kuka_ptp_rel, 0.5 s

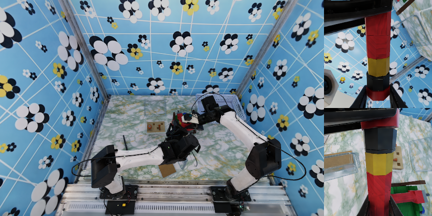R joints 20 94 81 -53 -43 -72, 312 -67 210, 5 74 -67, 97 11 20, 26. L joints -70 90 65 -5 -75 101, 283 9 276, 98 13 -13, -18 64 -75, 29. Camera -124 65 896, 64 1 -77, 1 -100 0

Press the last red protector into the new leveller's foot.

R: PTP_REL {A1 0.32, A2 -0.03, A3 0.10, A4 0.14, A5 0.16, A6 0.31}
R: GRIP(0.0)
L: PTP_REL {A1 -0.10, A2 0.16, A3 0.19, A4 -0.34, A5 -0.17, A6 -0.33}
L: GRIP(45.6)
